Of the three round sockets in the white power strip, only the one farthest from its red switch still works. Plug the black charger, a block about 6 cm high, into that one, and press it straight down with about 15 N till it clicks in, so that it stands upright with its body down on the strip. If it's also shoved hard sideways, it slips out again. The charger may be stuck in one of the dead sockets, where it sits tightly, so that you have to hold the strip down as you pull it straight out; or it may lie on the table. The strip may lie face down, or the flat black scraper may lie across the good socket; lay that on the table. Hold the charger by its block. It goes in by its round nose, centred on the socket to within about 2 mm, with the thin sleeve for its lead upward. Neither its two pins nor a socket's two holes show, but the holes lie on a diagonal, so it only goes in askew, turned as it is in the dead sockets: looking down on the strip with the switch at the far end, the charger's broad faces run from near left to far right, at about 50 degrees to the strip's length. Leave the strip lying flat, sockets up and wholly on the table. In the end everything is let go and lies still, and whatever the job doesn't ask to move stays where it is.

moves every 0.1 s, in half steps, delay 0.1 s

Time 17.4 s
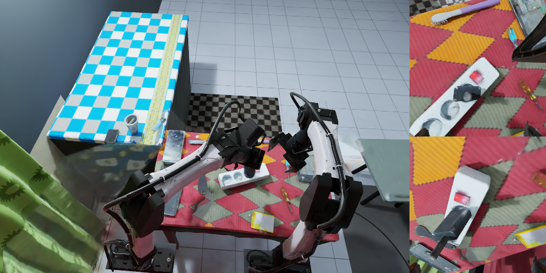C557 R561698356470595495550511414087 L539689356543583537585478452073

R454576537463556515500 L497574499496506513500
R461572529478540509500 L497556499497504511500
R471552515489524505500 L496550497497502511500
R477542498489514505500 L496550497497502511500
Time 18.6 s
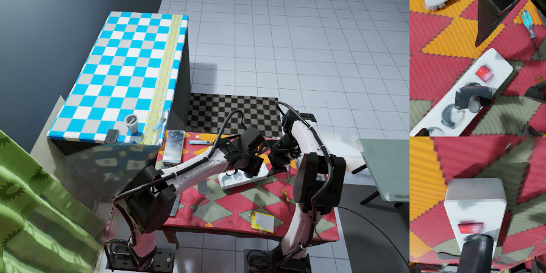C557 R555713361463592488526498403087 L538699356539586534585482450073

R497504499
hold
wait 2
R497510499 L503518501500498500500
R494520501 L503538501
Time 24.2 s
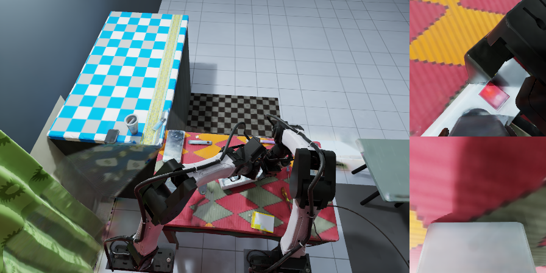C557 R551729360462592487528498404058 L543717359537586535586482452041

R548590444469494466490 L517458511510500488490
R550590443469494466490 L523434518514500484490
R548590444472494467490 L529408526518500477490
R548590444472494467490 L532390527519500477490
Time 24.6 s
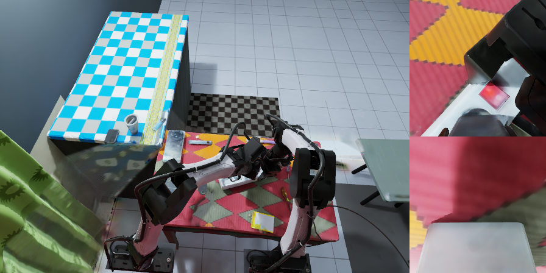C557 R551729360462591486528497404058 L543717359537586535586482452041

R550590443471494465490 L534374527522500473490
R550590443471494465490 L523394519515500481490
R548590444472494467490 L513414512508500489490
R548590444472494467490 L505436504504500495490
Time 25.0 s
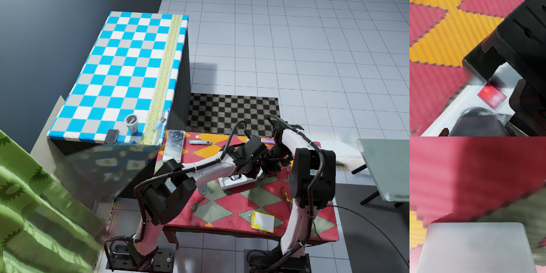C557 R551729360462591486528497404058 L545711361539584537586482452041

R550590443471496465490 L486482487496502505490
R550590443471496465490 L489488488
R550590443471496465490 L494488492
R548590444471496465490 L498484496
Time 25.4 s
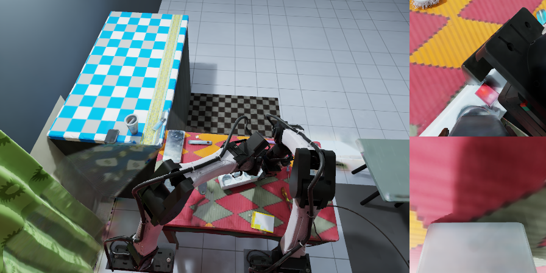C557 R551729360462591486528497404058 L543711360536586535586483452041

R548590444471496465490 L498484496
R550590443471496465490 L498484496
R550590443471496465490 L498484496
R548590444471496465490 L498484496
R548590444471496465490 L498484496
R548590444471496465490 L498484496
R550590443471496465490 L499486498
R550590443471496465490 L499494498
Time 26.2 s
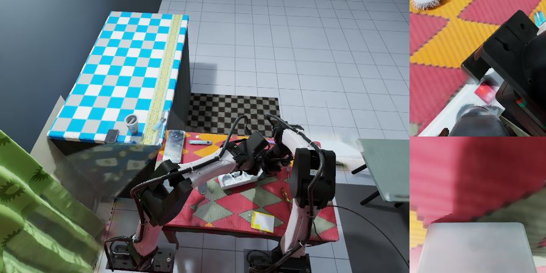C557 R551729360462591486529497404058 L544708360538586535586482452041

R550590443471496465490 L498502496
R548590444471496465490 L498506496
R548590444471496465490 L499506498
R550590443471496465490 L497506499
R550590443471496465490 L497504499
R548590444471496465490 L499504498
R548590444471496465490 L499504498
R550590443471496465490 L497504499
R548590444471496465490 L497504499
R550590443471496465490 L499504498
R550590443471496465490 L499504498
R548590444471496465490 L497504499
R548590444471496465490 L497504499
R548590444471496465490 L499504498
R550590443471496465490
R548590444471496465490
R541576452477496472490 L487502497
R535562462481498476490 L478498493
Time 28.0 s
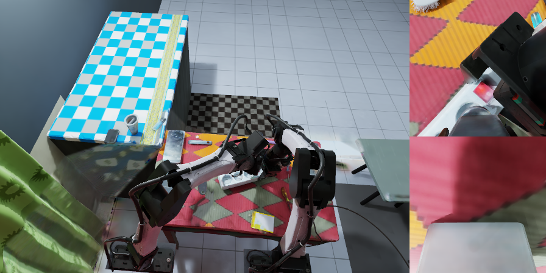C557 R551729360462591486529497404058 L543709359537586535586483451041

R526542476486500482490 L452490484
R516528487492502488490 L432476481
R506512495496502493490 L415470483504498495490
R496496502500504500490 L410470483504498495490
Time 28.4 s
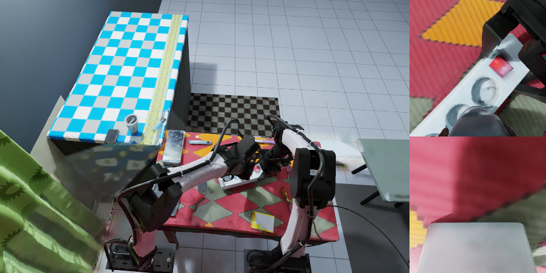C557 R551729360462591486529497404058 L532708354536587534586483452041

R498498501500504500535 L430492486
R498498501500504500535 L451512491
R503482501501504497522 L479522497
R506462504 L491524500
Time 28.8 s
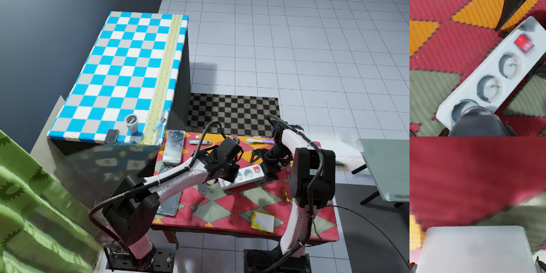C557 R551729360462591486529497404091 L521709351536587535586483453041

R523416506507498496500 L501510506
R541374510512494494500 L502504508
R576358504533472481500 L502500508
R608354492553454471500 L502500508
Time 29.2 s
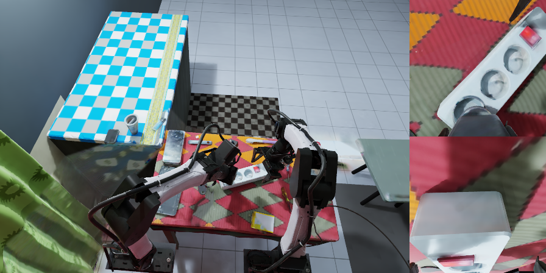C557 R554718358463591481534495406091 L521710351536587534586483452041

R613370480555446467500 L500500509
R607388477550446466500 L499502507
R579420482536456473500 L500502504
R557440484527468477500
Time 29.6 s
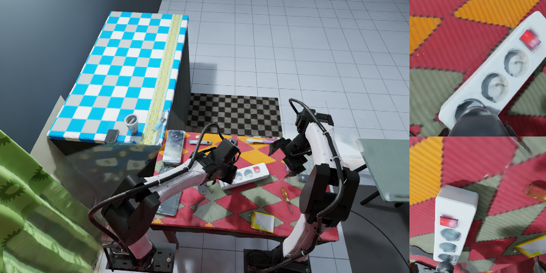C557 R569703355477597496557510418091 L521710352537586535586483452041

R534454492519480484500
R521460494514492488500
R515464495512498492500
R512466496510502493500
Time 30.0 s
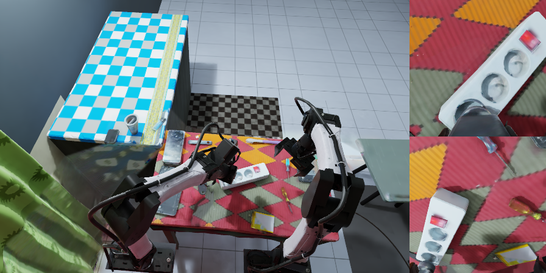C557 R572701355481598498565511425091 L521710352537586535586483452041

R512466496510504493500
R512464496511506495500
R510468497509506495500
R507480501505504497500
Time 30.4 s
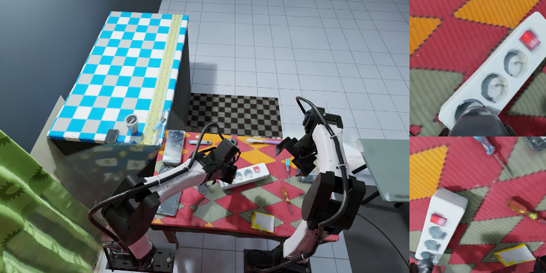C557 R573698354483599501565512425091 L521710352537586535586483452041

R503492501
hold
hold
hold
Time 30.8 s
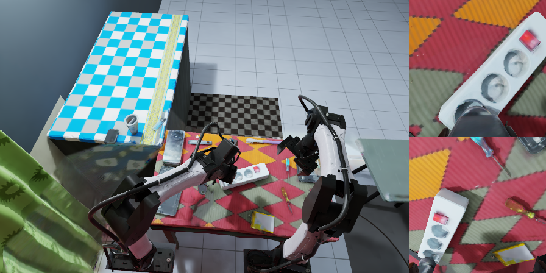C557 R573697354484599502565512425091 L521710352537586535586483452041

hold
hold
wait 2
L498506501
L498512501
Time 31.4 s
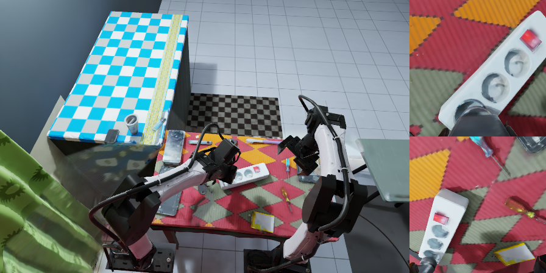C557 R573697354484599502564512424091 L522710352537586535586482452041

L497514499
L494520496
L494522496
L494524496
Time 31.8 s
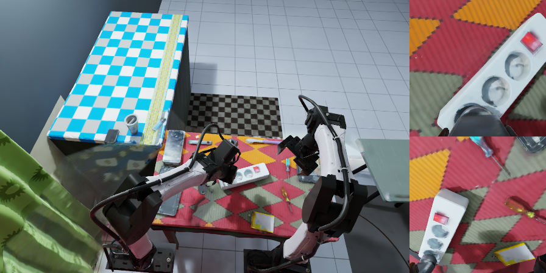C557 R573697354484599502564512424091 L522712353538585536586482452041

L494522496
L495516496
L495510496
L495508496
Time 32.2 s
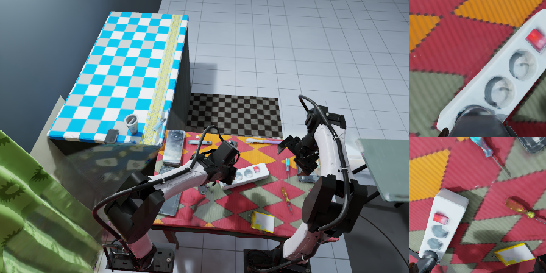C557 R573697354484599502564512424091 L522713353537586536586482452041

L495508496
L495506496
L496504497
hold
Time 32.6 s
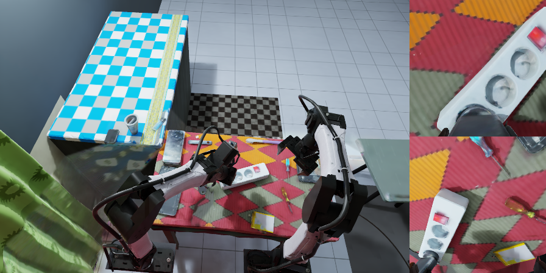C557 R573697354484599502564512424091 L521714352537586535586483452041

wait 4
L499502498
L497502499
L497502499
L500500500
L499506498500500500490
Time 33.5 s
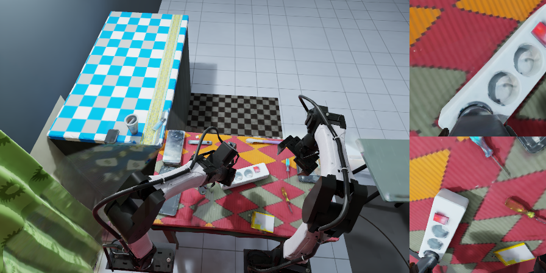C557 R573697354484599502564512424091 L521715352536586535586483452041

L495510496498500501490
L494518492496500505490
L490522489494500505490
L486528487493500508490
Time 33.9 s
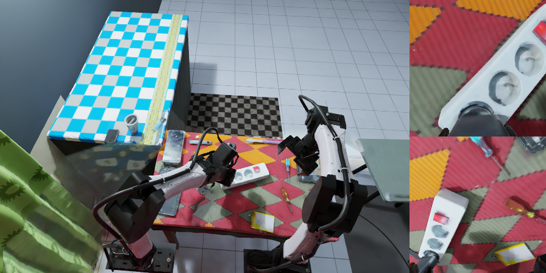C557 R573697354484599502564512424091 L520716352537586535586483452041

L486532485491500509490
L484536481489500510490
L481540480488500513490
L479546477488500513490
L479546477487500514490
L479546477487500514490
L479546477488500513490
L480546479488500513490
L479546477487500514490
L477546478487500514490
L479546477487500514490
L480546479488500513490
L480546479488500513490
L495516494496500505490
L512488510504500498490
L511490508
L511494508
L507500505500500500490
L503506501499500503490
L501514497496500505490
L497522495494500505490
L494526492493500508490
L493532490491500509490
L489536488489500510490
L487540484490500512490
L485546483488500513490
L484548481487500514490
L484548481487500514490
L485546483487500514490
L485546483488500513490
L485546483488500513490
L484546481487500514490
L484546481487500514490
L484546481488500513490
L485546483488500513490
L484546481487500514490
L502516499496500505490
L522486516503500496490
L519490515
L514494511
L509500504501500502490
L505508502497500504490
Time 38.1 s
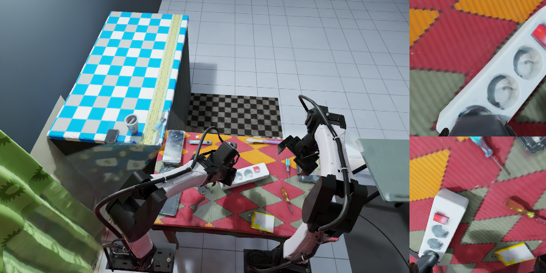C557 R573697354484599502564512424091 L521716352537586534586482452041

L501516497496500505490
L497522495495500507490
L494528492493500508490
L493532490491500509490
L491536487490500512490
L488540486488500513490
L485546483488500513490
L485546483488500513490
L484546481488500513490
L485546483488500513490
L485546483488500513490
L484546481488500513490
L484546481488500513490
L485546483488500513490
L485546483488500513490
L485546483488500513490
L495516494496500506490
L505486504504500498490
L505488504
L504492503
L500500500500500500490
L498506496499500503490
L494514492496500505490
L490522489495500507490
L489526488493500508490
L486532485491500509490
L485536483492500511490
L481540480490500512490
L477546478488500513490
L477548478487500514490
L479546477488500513490
L480546479488500513490
L479546477488500513490
L479546477488500513490
L480546479488500513490
L480546479488500513490
L480546479488500513490
L480546479488500513490
L490516489496500505490
L501486502504500498490
L500488500
L500492500
L496500497500500500490
L493506495499500503490
L488514490496500505490
L486522487495500507490
L483526484493500508490
L482530482491500509490
L479536481492500511490
L477540478490500512490
L474544475488500513490
L474546475487500514490
L474546475488500513490
L477544476488500513490
L476544474489500514490
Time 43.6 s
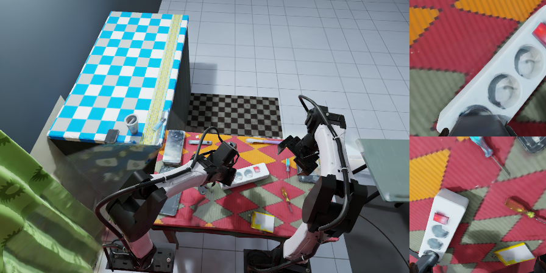C557 R573697354484599502564512424091 L521716352537586534586482452040

L476544474488500515490
L476544474488500515490
L477544478488500513490
L477544478488500513490
L477544476488500513490
L477544476489500514490
L467562465485500519490
L456580457481500523490
L450596449475500526490
L441608442471500531490
L445602445473498530490
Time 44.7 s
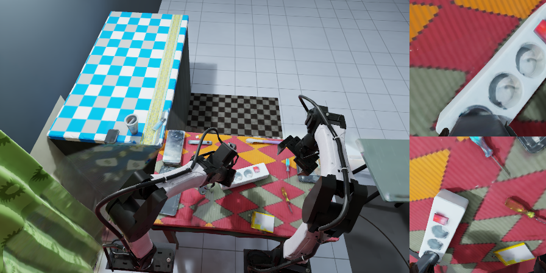C557 R573697354484599502564512424091 L521717352537586534586482452040

L447598449474498529490
L447598449474498529490
L449598448474498529490
L447598449473498530490
L447598449474498529490
L449596448474498529490
L447598449474498529490
L447598449474498529490
L447598449473498530490
L467564465480500522490
L485528483487500514490
L494510492493500508490
L505488504500500500490
L504490503500500500540
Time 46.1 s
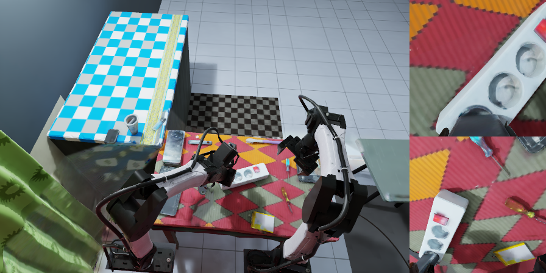C557 R573697354484599502564512424091 L521717352537587533586483451040

L502492504501500502540
L503490505501500502524
L505490506
L505488506
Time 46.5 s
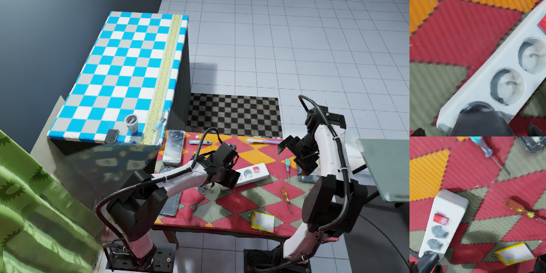C557 R573697354484599502564512424091 L520718351535588532586483451079

L506488508
L502476504
L494464496
L481432485
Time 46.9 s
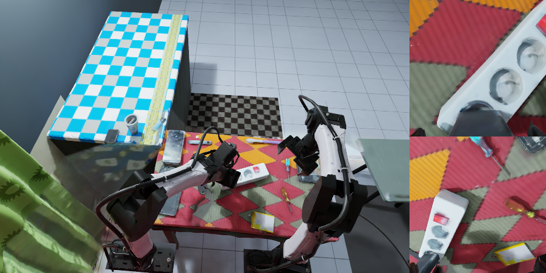C557 R573697354484599502564512424091 L519717350534589530586484452079

L475394477506500495500
L482366487512500489500
L491366496513498486500
L495404498509498491500
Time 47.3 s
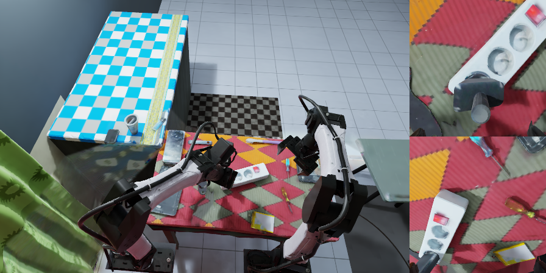C557 R573697354484599502564512424091 L515702346534589530586484452079

L495434498506498495500
L496460500504500495500
L499468503506500495500
L499472503506500495500
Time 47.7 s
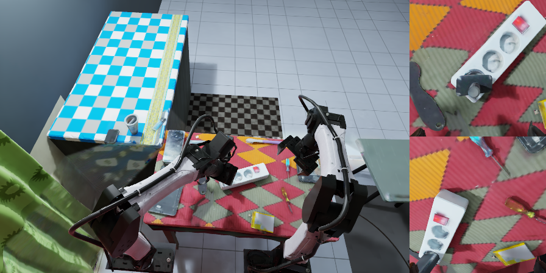C557 R573697354484599502564512424091 L515697346534589530586484452079

L498474501506498495500
L498474501506498495500
L498474501506498495500
L500478500504500495500
L500488500
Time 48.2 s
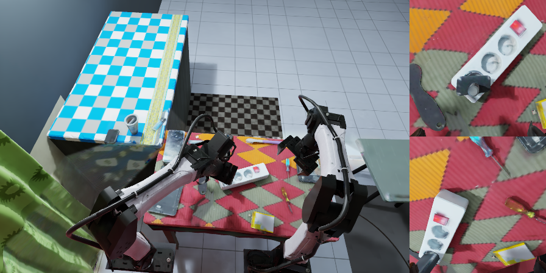C557 R573697354484599502564512424091 L515694346536588532586483451079

L500496500
hold
hold
hold
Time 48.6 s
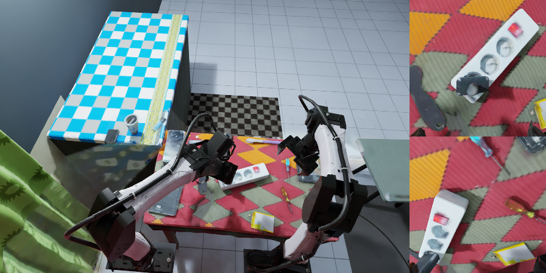C557 R573697354484599502564512424091 L515694346536588533586483451079

hold
hold
hold
hold
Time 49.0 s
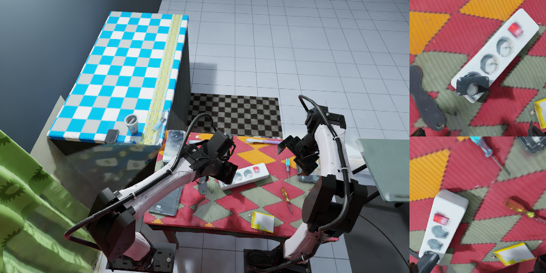C557 R573697354484599502564512424091 L515694346536588532586483451079

hold
hold
hold
hold
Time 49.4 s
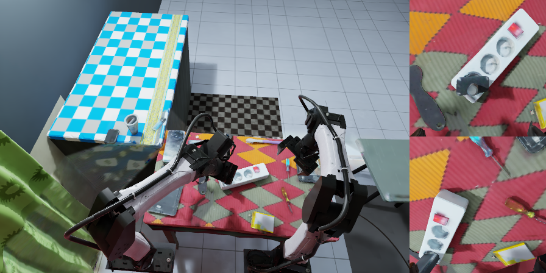C557 R573697354484599502564512424091 L515694346536588533586483451079

hold
hold
hold
hold
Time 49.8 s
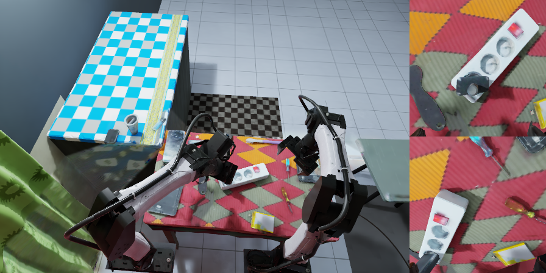C557 R573697354484599502564512424091 L515694346536588533586483451079

done
